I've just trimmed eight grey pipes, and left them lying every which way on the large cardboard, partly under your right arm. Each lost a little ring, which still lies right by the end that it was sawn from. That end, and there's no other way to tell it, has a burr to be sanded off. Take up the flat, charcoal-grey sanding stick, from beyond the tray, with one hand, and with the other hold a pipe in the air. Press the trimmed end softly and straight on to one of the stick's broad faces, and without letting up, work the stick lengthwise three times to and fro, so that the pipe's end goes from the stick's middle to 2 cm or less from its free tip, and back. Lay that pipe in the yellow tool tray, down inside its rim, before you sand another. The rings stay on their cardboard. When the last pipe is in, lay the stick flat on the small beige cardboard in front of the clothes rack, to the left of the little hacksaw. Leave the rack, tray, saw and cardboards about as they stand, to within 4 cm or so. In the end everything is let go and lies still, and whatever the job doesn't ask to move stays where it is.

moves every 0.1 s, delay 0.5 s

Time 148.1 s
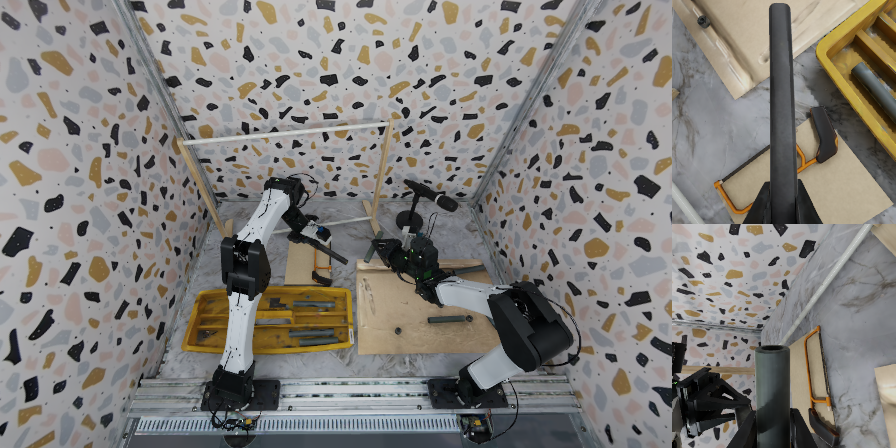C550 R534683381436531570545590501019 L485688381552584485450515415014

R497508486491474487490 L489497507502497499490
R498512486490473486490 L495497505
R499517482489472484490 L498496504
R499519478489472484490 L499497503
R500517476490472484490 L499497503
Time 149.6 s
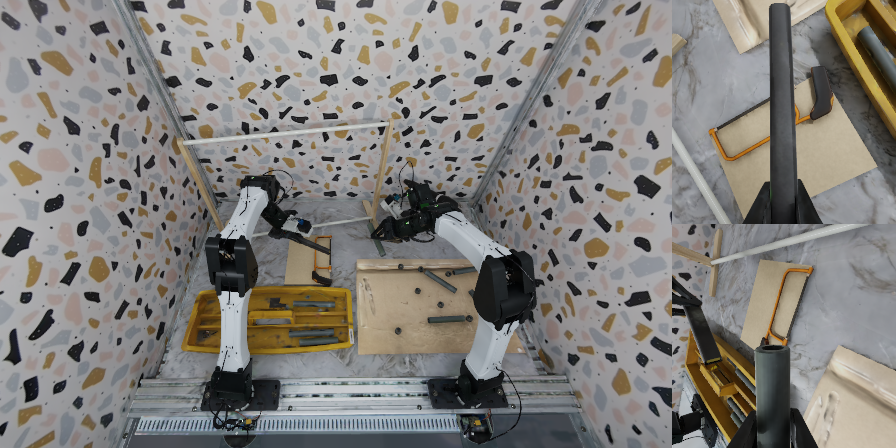C550 R535680385429569513568563539019 L471688386554584491461515409014

R476522459501476485490 L501497500
R476521461503477485490
R476520462504477486490
R477520462505477486490
R477520463506477487490
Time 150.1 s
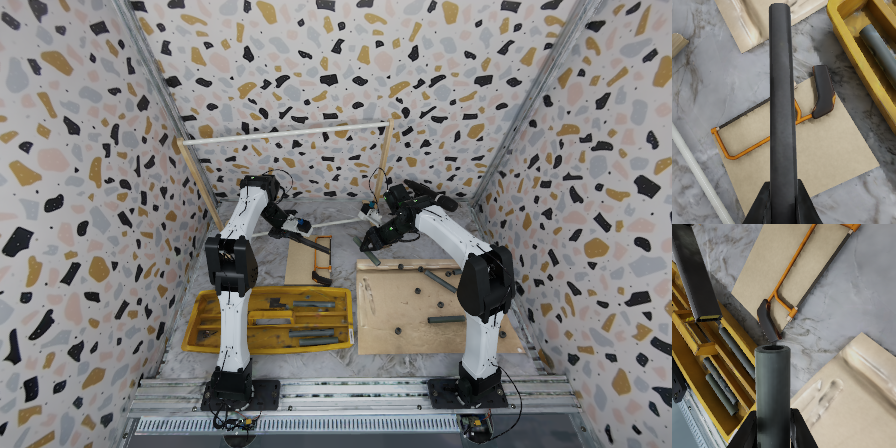C550 R525684375440580495561549563019 L471688387554584492461516409014

R478520464507478488490
R478520465507478488490
R477519467509478489490
R476520469510478490490
R476520469511478492490
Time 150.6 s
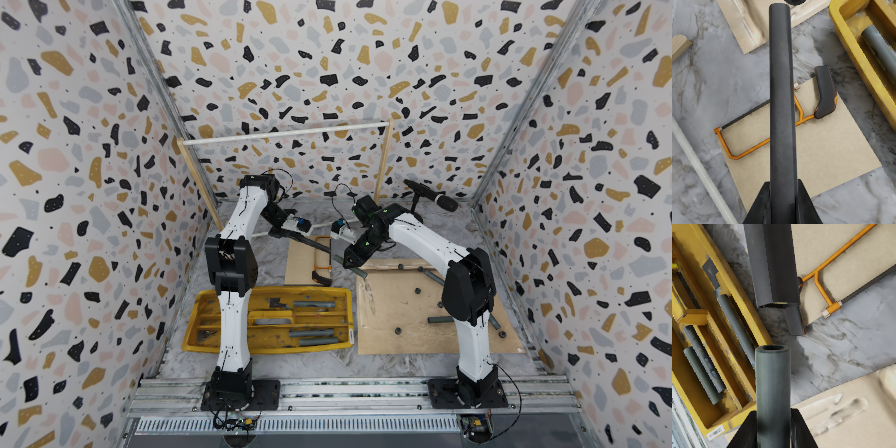C550 R511690364455589489544532584019 L472688387554584493461517409014

R475519470511478493490
R476520471511479494490
R478523472511479494490
R487532479507485495490
R496539486503490495490
